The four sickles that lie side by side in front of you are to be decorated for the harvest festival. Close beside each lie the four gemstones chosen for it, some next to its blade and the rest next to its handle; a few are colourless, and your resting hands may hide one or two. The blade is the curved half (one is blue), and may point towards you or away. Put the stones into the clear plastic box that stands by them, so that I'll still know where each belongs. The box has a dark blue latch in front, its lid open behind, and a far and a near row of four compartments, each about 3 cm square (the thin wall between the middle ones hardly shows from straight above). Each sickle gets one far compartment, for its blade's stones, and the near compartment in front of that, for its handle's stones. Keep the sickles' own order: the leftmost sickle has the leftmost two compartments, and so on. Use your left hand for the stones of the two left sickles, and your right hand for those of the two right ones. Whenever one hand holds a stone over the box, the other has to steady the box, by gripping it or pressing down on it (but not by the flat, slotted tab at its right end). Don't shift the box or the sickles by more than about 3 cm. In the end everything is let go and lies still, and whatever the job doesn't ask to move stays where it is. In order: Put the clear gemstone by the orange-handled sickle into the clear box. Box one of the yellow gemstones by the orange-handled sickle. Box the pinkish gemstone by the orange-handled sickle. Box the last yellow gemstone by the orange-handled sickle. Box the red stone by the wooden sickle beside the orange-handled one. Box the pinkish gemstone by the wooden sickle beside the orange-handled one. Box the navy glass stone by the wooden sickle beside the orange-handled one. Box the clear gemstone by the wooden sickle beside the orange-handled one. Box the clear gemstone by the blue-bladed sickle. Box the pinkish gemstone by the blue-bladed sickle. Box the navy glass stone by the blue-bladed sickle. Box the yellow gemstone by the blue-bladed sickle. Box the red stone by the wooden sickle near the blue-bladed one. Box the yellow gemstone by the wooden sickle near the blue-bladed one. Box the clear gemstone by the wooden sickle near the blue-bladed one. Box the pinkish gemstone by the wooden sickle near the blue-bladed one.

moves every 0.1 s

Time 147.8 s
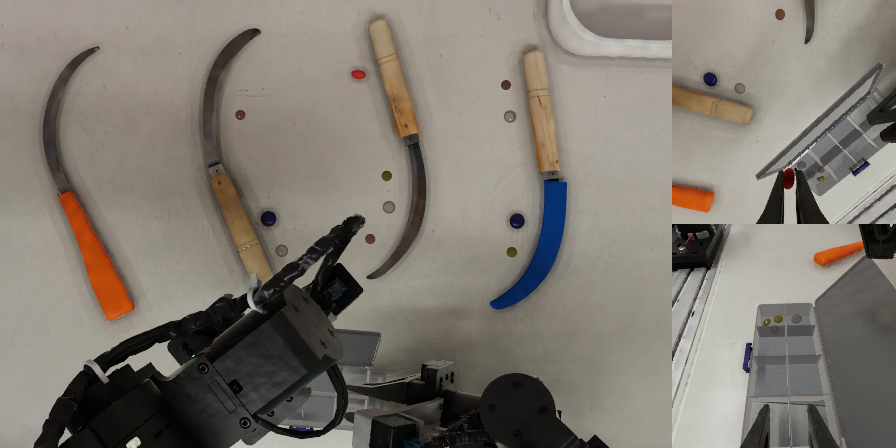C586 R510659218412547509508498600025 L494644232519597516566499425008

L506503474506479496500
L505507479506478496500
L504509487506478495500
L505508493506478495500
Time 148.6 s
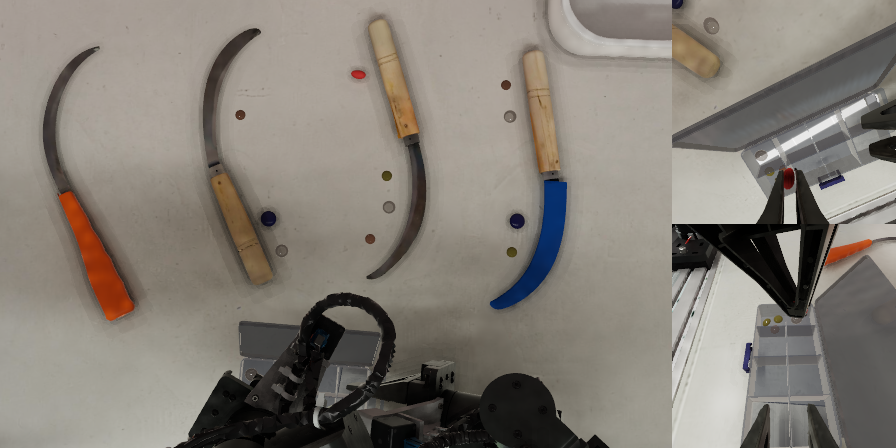C586 R510659218412547509508498600025 L495654221511597523587501451008

L502508504505482498500
L501506505505483498500
L500505504505487498500
L500505504505491498500
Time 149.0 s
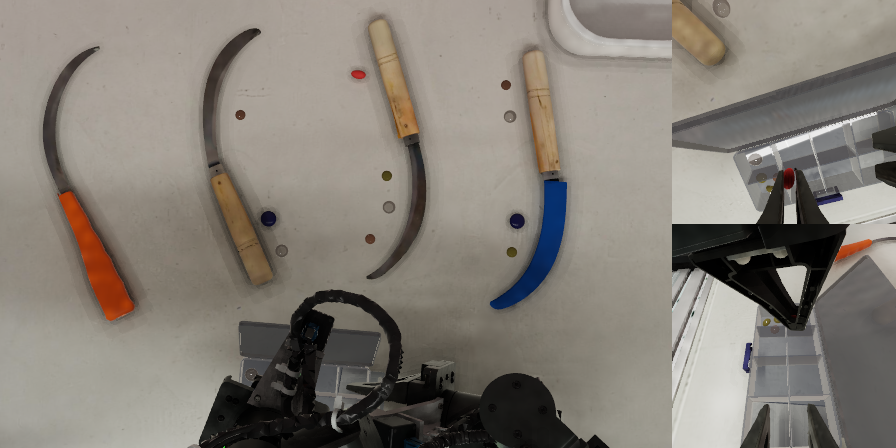C586 R510659218412547509508498600025 L496657221508597525593501463008

L500503504505495498500
L500501504505497499500
L501499504504498499500
L500499504504499499500
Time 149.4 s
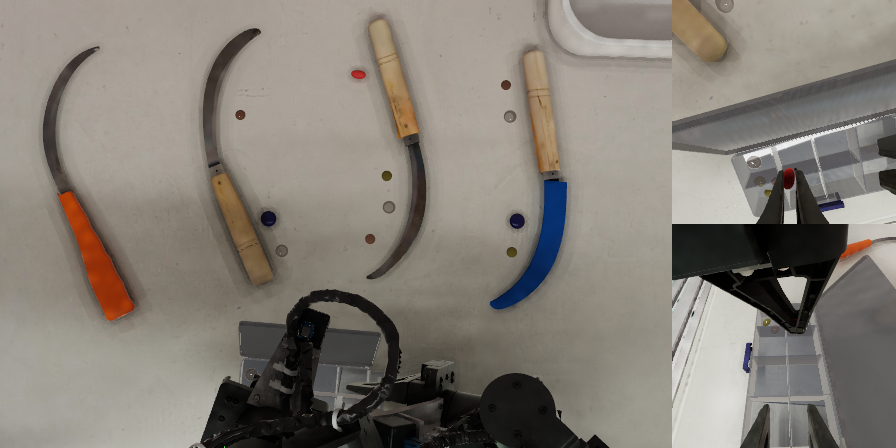C586 R510659218412547509508498600025 L496658221508596525594501466008

L500501504504499499500
L501503504504499499500
L500503503504499499500
L500502502503499499500
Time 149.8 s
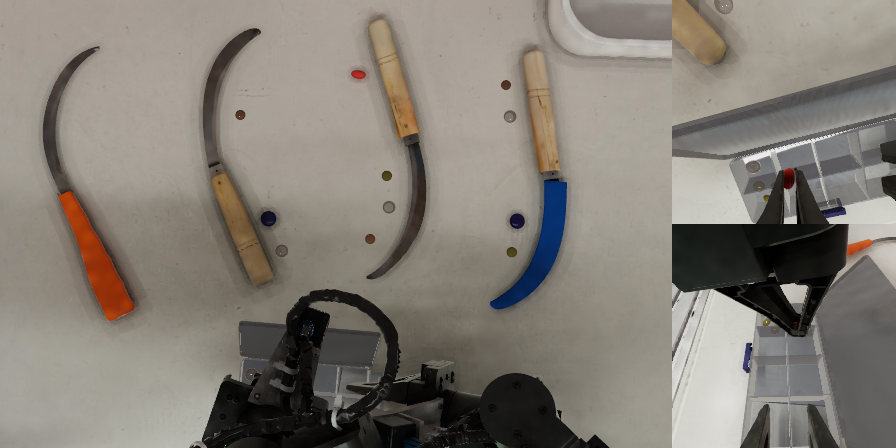C586 R510659218412547509508498600025 L496659222508596526594501467008

L500500502503499499500
L500499502503499499500
L500499502
L499499502
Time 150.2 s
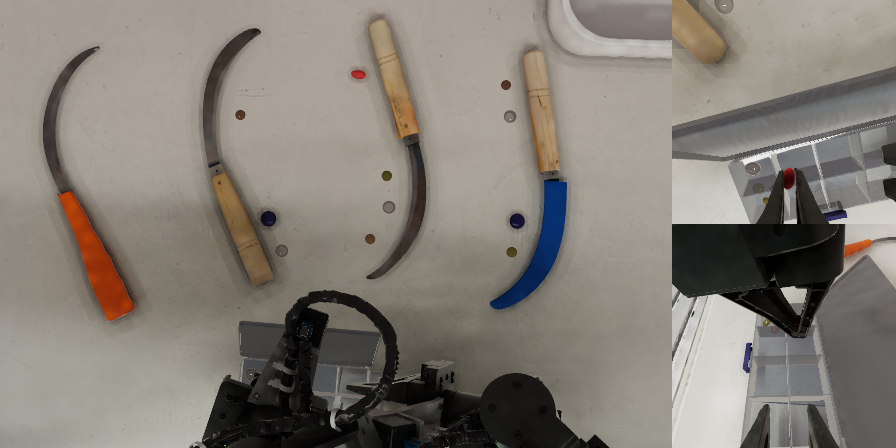C586 R510659218412547509508498600025 L496659222508596527594501467008

L500498502
L500498502
L501497501
L501498500
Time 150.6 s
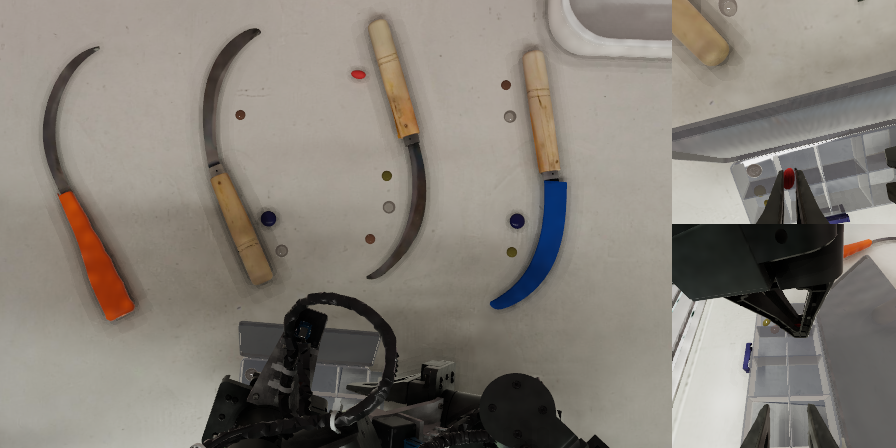C586 R510659218412547509508498600025 L496660222508595529595502468008

L500498500
L500498500
L500498500
L500498500
L501498500
L501498500
hold
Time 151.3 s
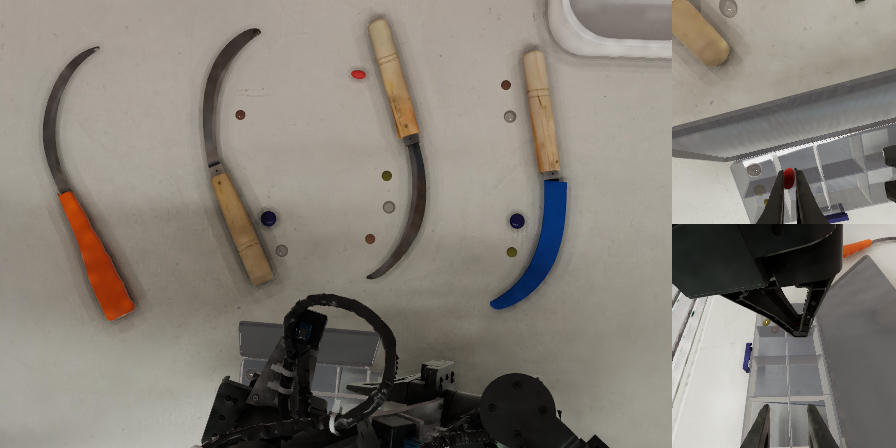C586 R510659218412547509508498600025 L496659222508595529595502467008

hold
hold
L500499500500500500517
L500499500500500500517
L496487500500500500512
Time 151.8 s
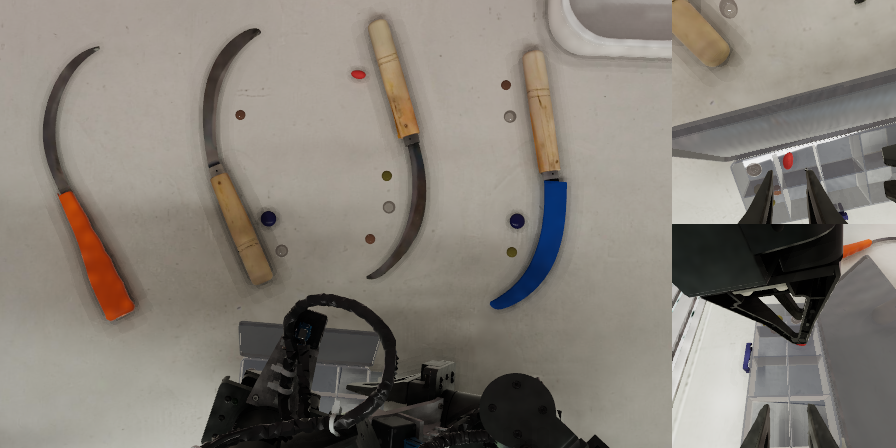C586 R510659218412547509508498600025 L496659222509595529595501468024

L491475500
L487465503499503501500
L485462507499506502500
L482466518497510504500
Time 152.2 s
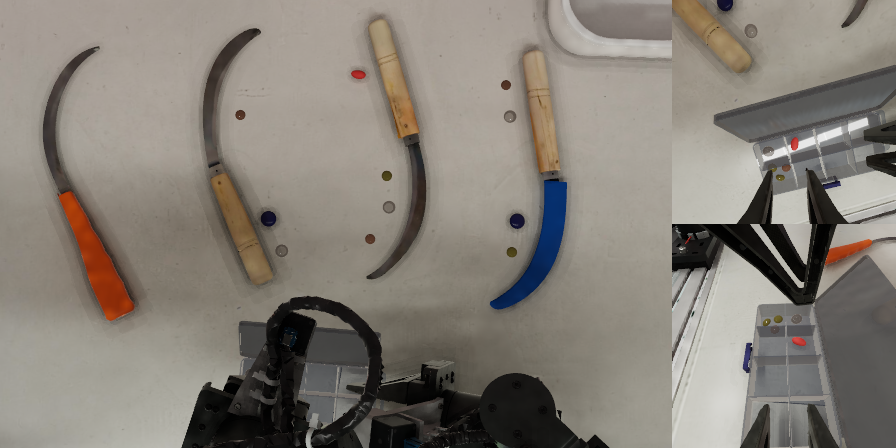C586 R510659218412547509508498600025 L493648224511595531594500466024

L478472524495514506500
L479479530494517507500
L482485530494520506500
L487491531494521505500
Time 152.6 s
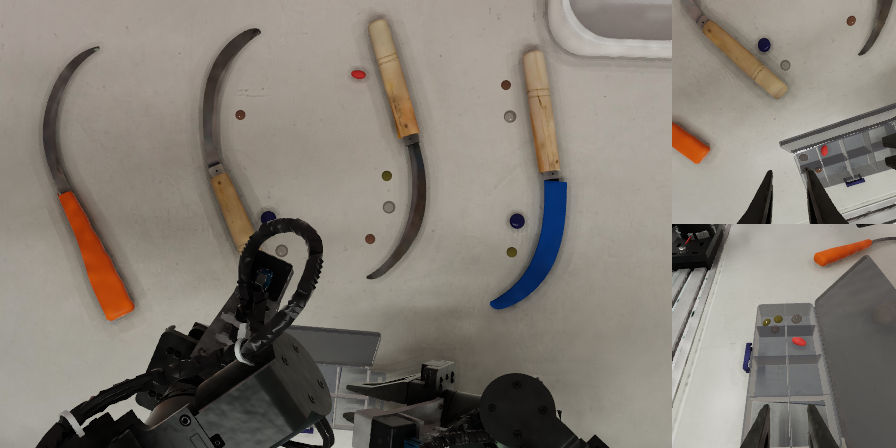C586 R510659218412547509508498600025 L486640235510596528590503457024

L490497532494522505500
L495504534493522506500
L497507535493523505500
L499510536493522504500
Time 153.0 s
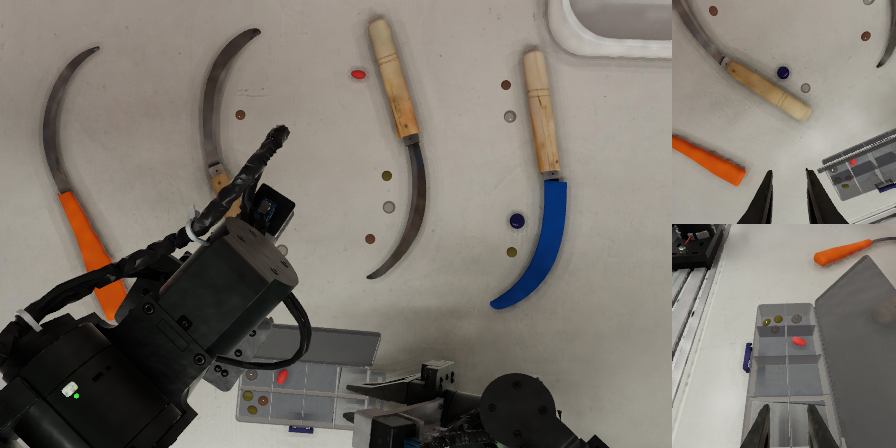C586 R510659218412547509508498600025 L483639247509597523582506444024

L499511537493522504500
L501513537494522503500
L502515537493522503500
L502516536493521503500
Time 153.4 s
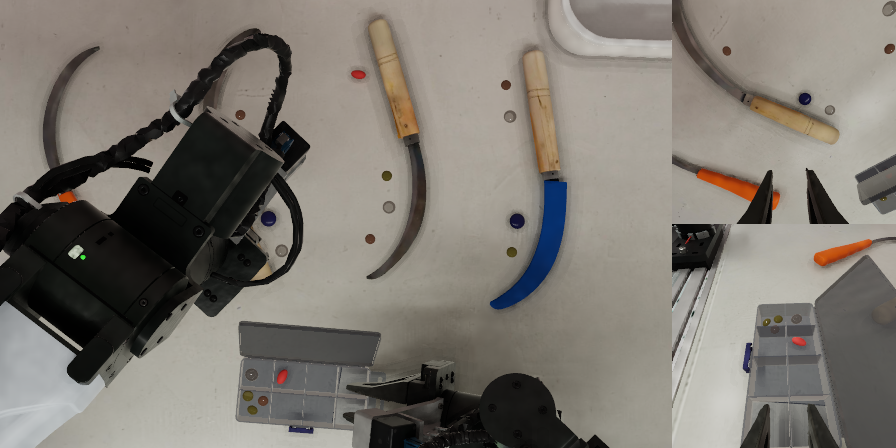C586 R510659218412547509508498600025 L482642261508598518572507430024

L502517537493520503500
L501519536493520503500
L501521535493520502500
L500524533492520502500
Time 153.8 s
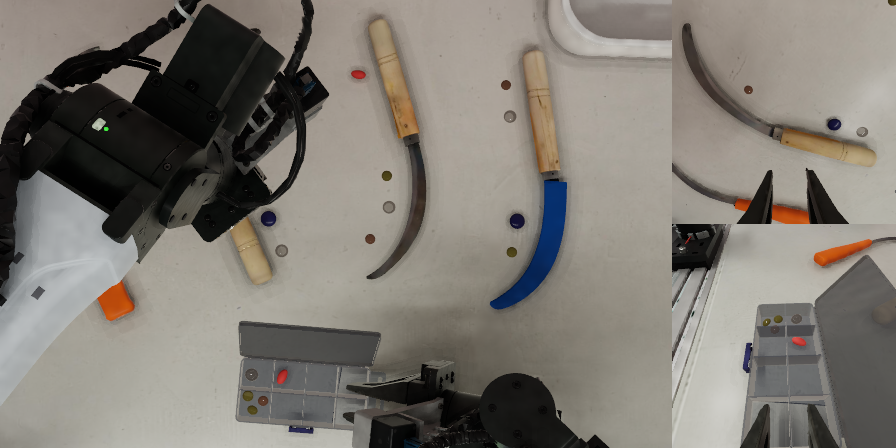C586 R510659218412547509508498600025 L483645274507599515559508420024

L500526532492520502500
L500527529492519503500
L500529525492519503500
L499529518491519503500
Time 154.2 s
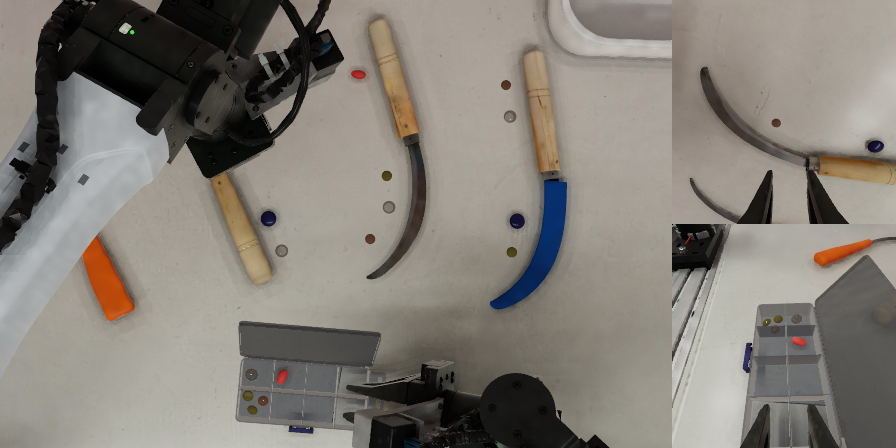C586 R510659218412547509508498600025 L483650286505599512545508411024

L498530513491519503500
L497529508490518503500
L497528504490518503500
L497526500491515502500
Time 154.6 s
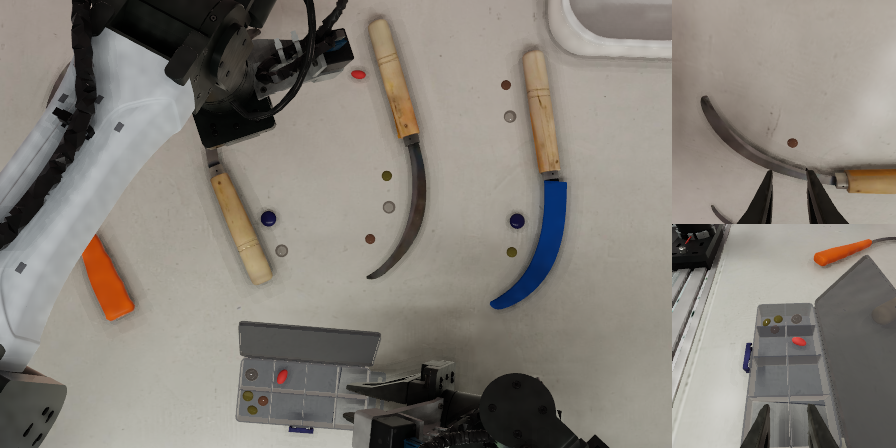C586 R510659218412547509508498600025 L484656292503600507530506405024

L496525497492512501500
L495524496493508500500
L496523498494505500500
L497522498494503499500
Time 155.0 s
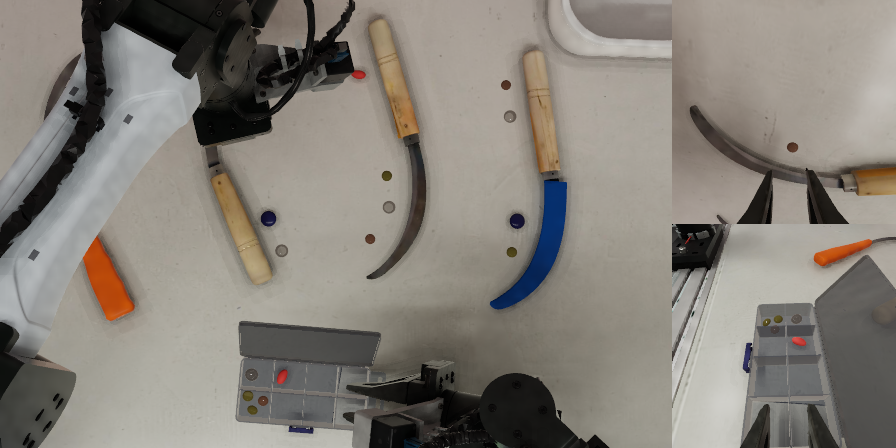C586 R510659218412547509508498600025 L483658291502600505523505403024

L497521498494502499500
L498519498495501499500
L498518498495501499500
L498517498495501499500
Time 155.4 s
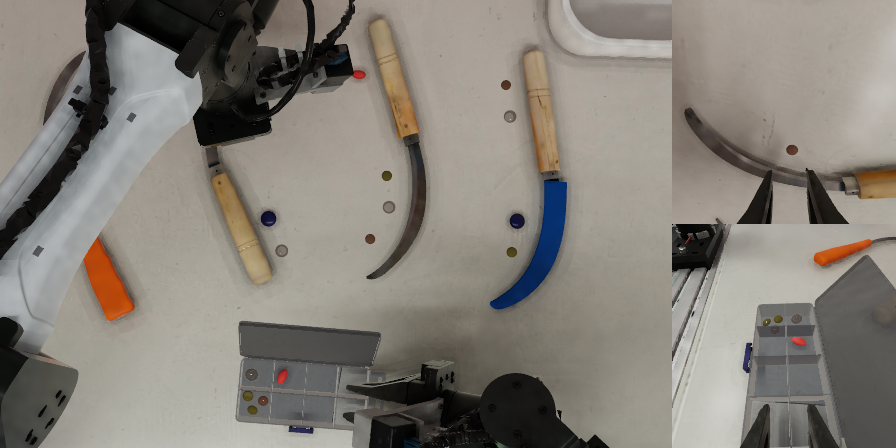C586 R510659218412547509508498600025 L483659291502600504522504403024

L498517498495501499500
L499518498496500499500
L500515499497500498500
L502510500
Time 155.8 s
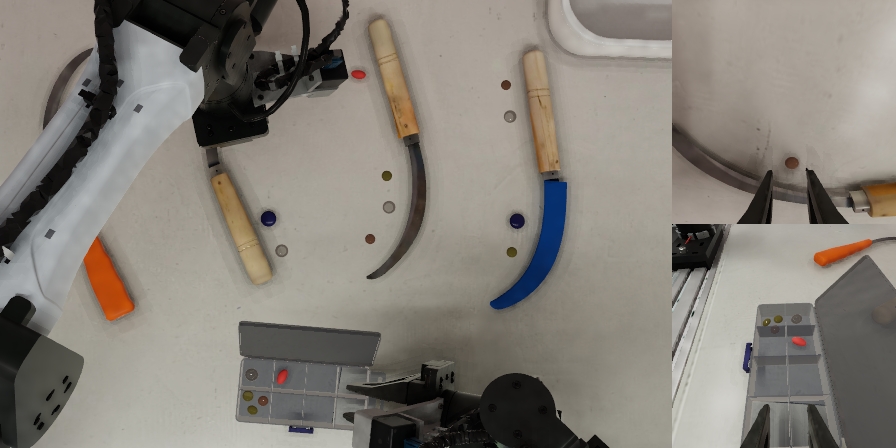C586 R510659218412547509508498600025 L482663291501600501522501403024

L502509499
L501508498
L500508497
L500506497
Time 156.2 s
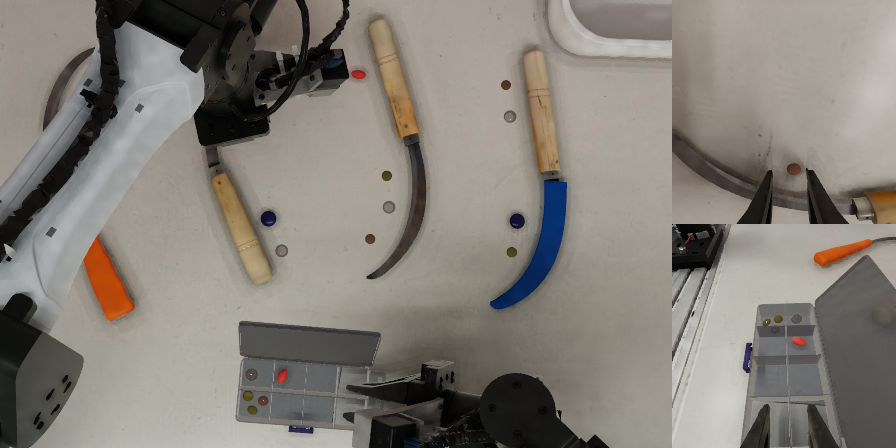C586 R510659218412547509508498600025 L482664291503600502522501402024

L500505497
L500505497
L500505497
L499505497
L499503498
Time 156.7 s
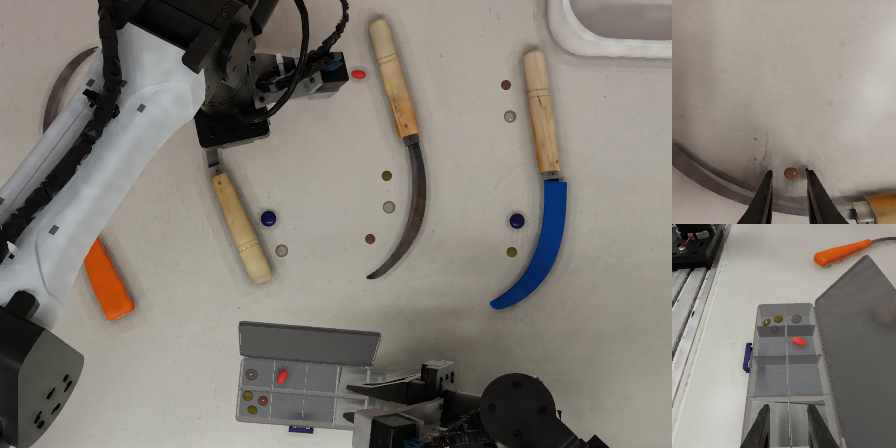C586 R510659218412547509508498600025 L482665291503600501522500402024

hold
hold
hold
hold
L500499500500500500482
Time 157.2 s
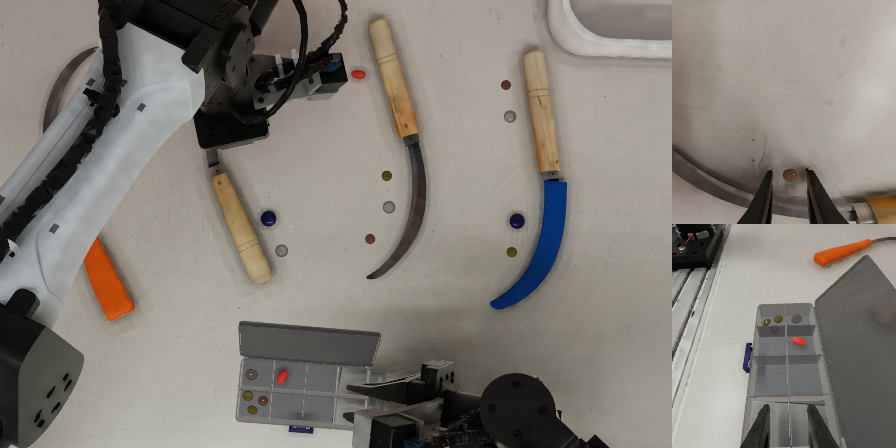C586 R510659218412547509508498600025 L482666291503600500522499402020

L500499500500500500482
L500499500500500500491
hold
hold
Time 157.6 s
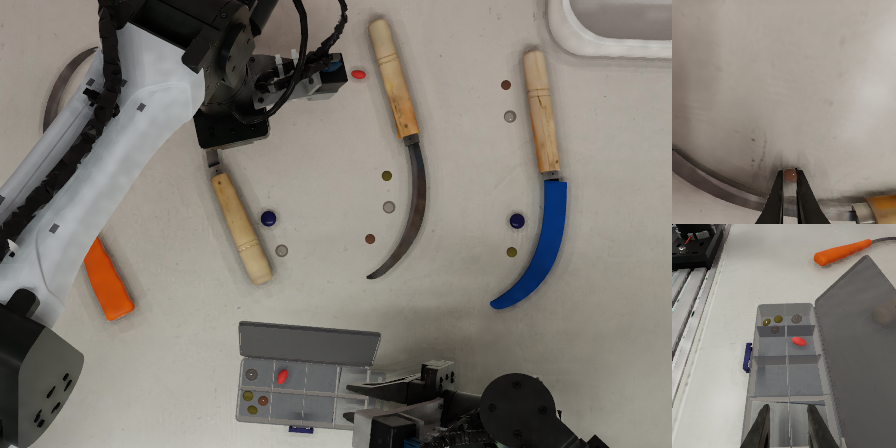C586 R510659218412547509508498600025 L482666291503600500522499402009

hold
L501494499501499500500
L501488498501498500500
L502476491501494499500
L504464483502491498500
L505455471503487498500
L510447465505486496500
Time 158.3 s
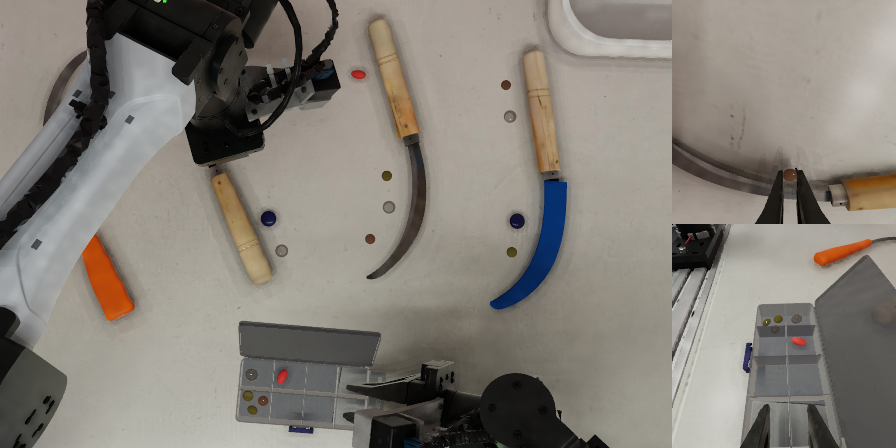C586 R510659218412547509508498600025 L481662284502600497530497405009

L516448464508486495500
L519455466509485494500
L517465467508484494500
L515470468507484495500
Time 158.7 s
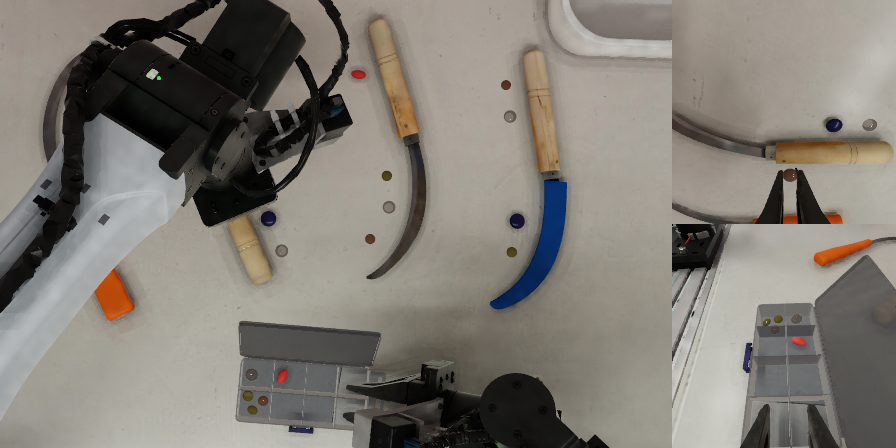C586 R510659218412547509508498600025 L484652271504600501540499408009

L515472468508483495500
L515471467508483494500
L514472466509483494500
L513472467509483494500
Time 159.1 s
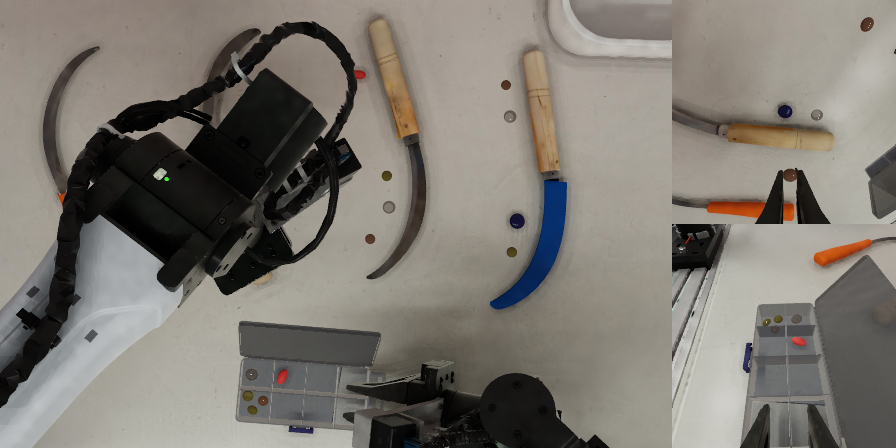C586 R510659218412547509508498600025 L487648260506600503550500414009

L512475467509483495500
L511478467509483495500
L509481467509482495500
L508482466509482495500
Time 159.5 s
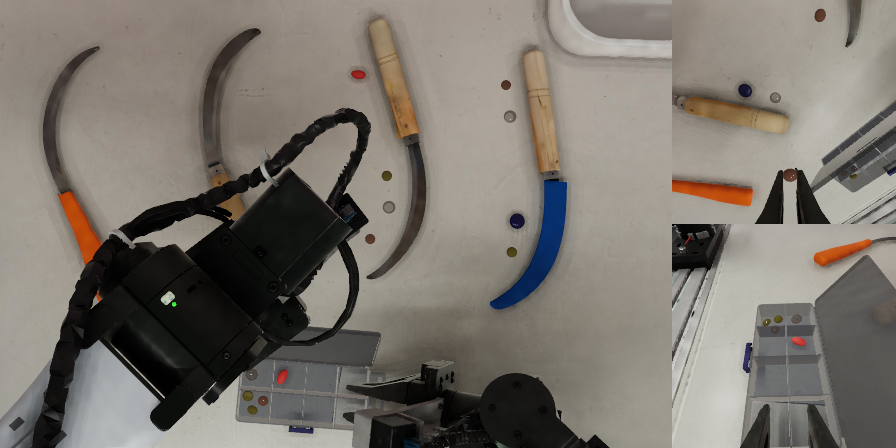C586 R510659218412547509508498600025 L491644245508599507562501421009

L507485467509482495500
L507488467509482495500
L506494467509481495500
L505498468509481495500
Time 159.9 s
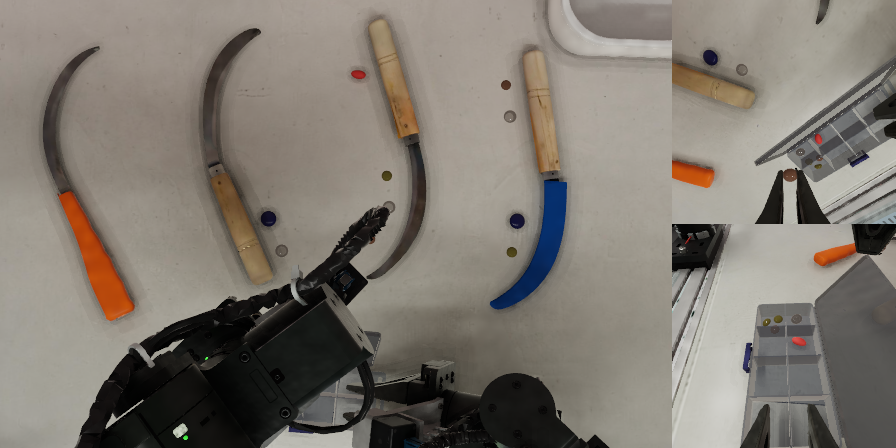C586 R510659218412547509508498600025 L492644231507599511571503430009

L506504474509481494500
L507508479509480493500
L509511488510480493500
L510511494510481493500
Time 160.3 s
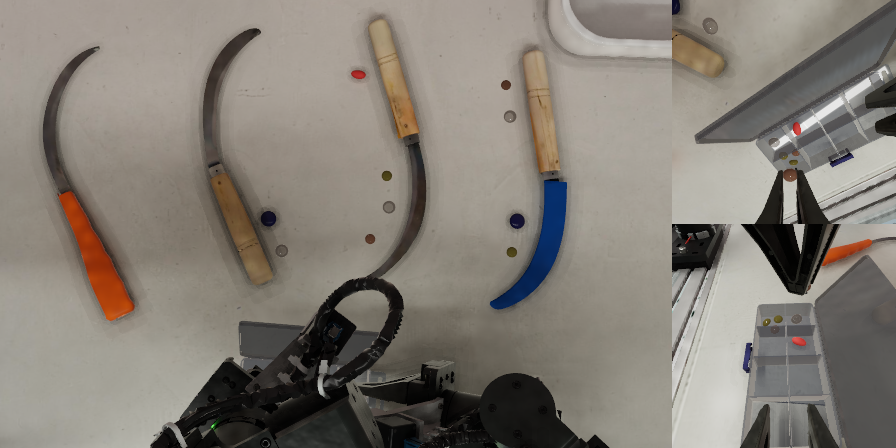C586 R510659218412547509508498600025 L493650221506599515580504440009

L511507501510481492500
L511507504510482492500
L509506505510482493500
L508507505509483494500
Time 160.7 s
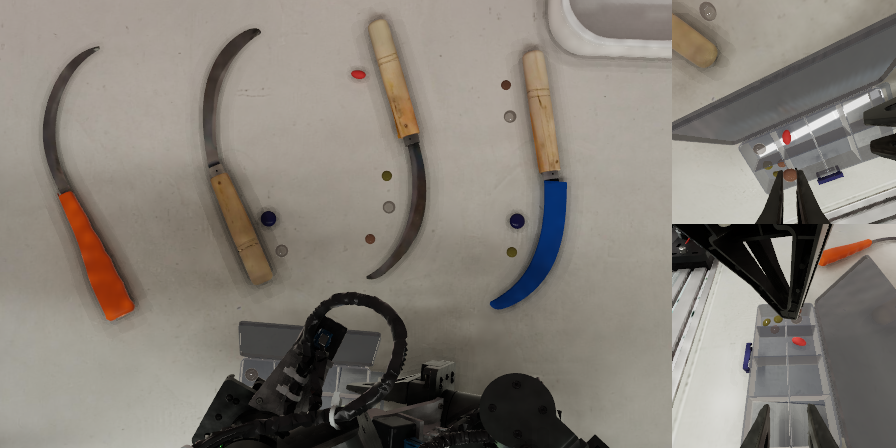C586 R510659218412547509508498600025 L495653220508598520587503451009

L507507506508484495500
L505507506508484496500
L504506506507488496500
L504505505507491497500
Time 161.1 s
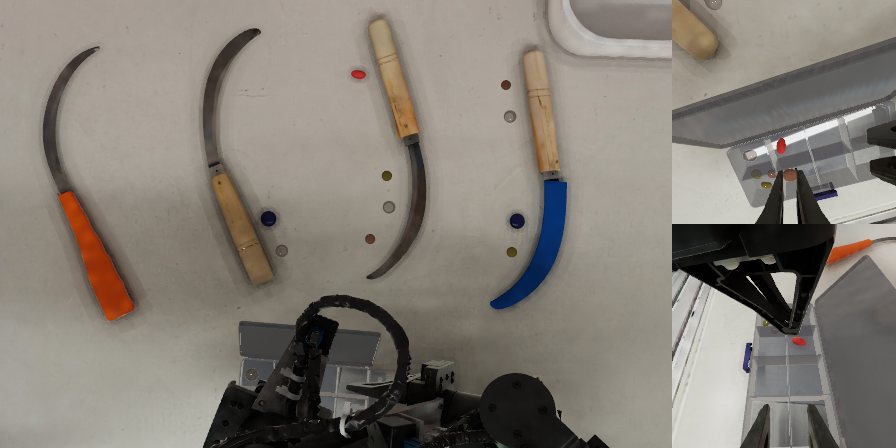C586 R510659218412547509508498600025 L497657220508597524593501464009

L503503506506494498500
L502500505506496499500
L501499505506497499500
L501498504506498499500
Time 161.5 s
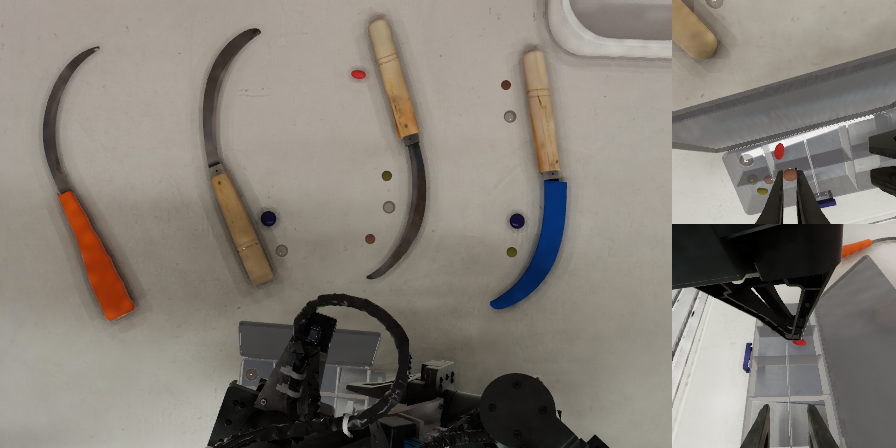C586 R510659218412547509508498600025 L497658220508597525594501466009

L500501504505498499500
L500504504505498499500
L500503503504499500500
L501501503504499500500
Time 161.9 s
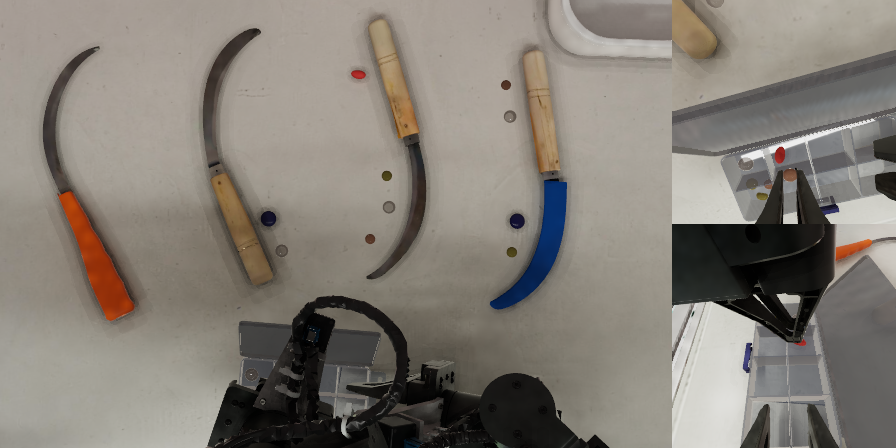C586 R510659218412547509508498600025 L497659221508596526594501467009

L501500503504499499500
L501499503504499499500
L500499503503499499500
L500498503503499500500
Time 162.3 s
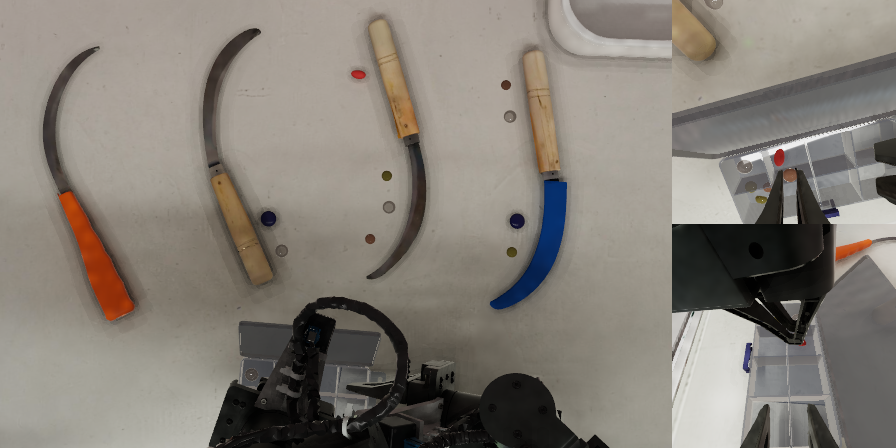C586 R510659218412547509508498600025 L497660221508596527594501467009

L500498502
L500498501
hold
hold
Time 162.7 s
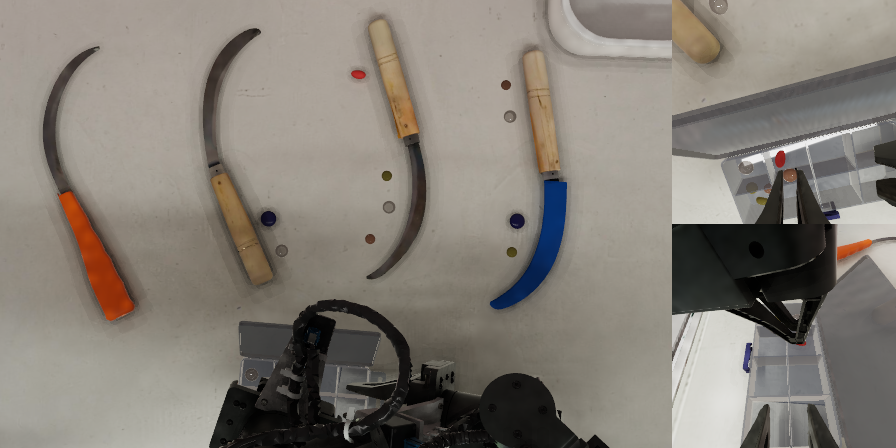C586 R510659218412547509508498600025 L497659221508595529595502468009

hold
hold
hold
L500499500500500499522
L500499500500500499522
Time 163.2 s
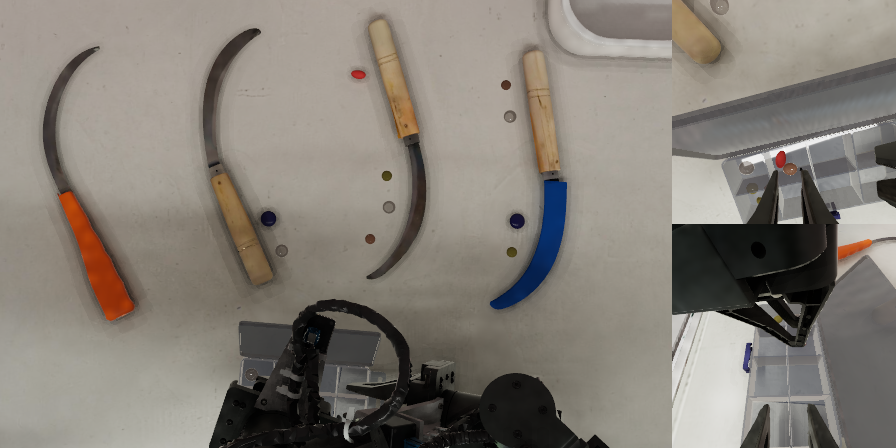C586 R510659218412547509508498600025 L497659221507595529595502468023

L493486500500500499514
L487473500
L487463506499503500500
L489460511498507502500
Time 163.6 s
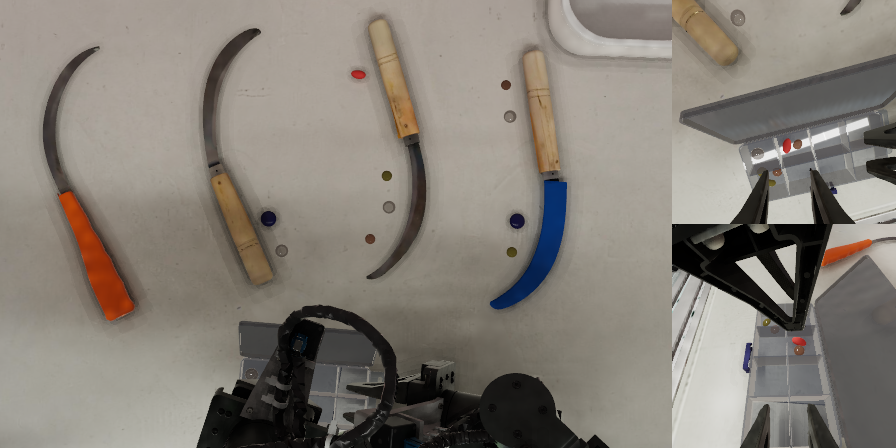C586 R510659218412547509508498600025 L495652222510595530595501467030

L492462525496512505500
L494462533494517506500
L493469536493520507500
L493479534491523508500
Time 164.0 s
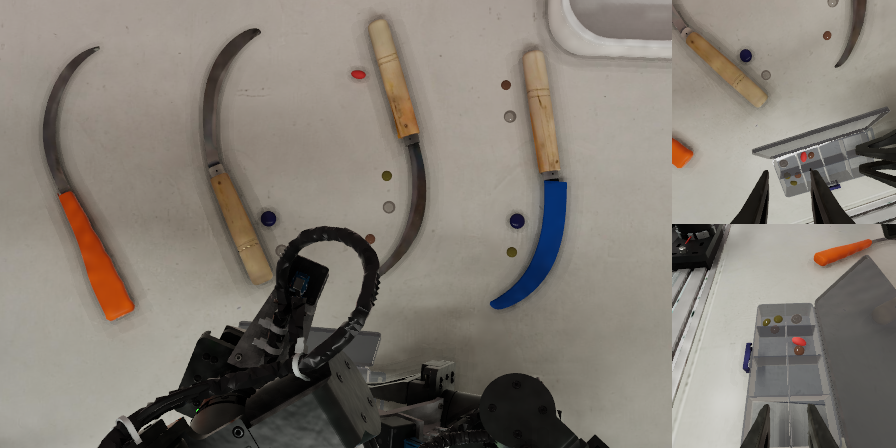C586 R510659218412547509508498600025 L494639235511595529591502459030

L493496531490525510500
L493504531489526509500
L495512531490526507500
L497517532490526506500
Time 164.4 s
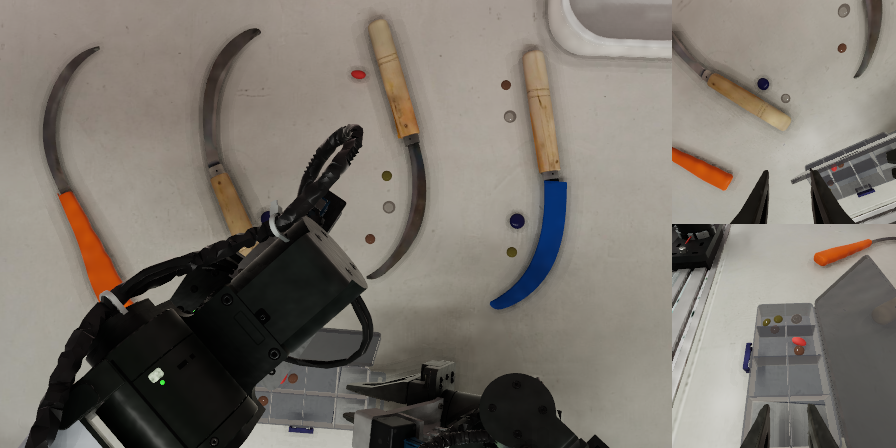C586 R510659218412547509508498600025 L491640247506598520581506442030

L499523530491525505500
L501527529491525504500
L501529525492524503500
L502530524492524503500
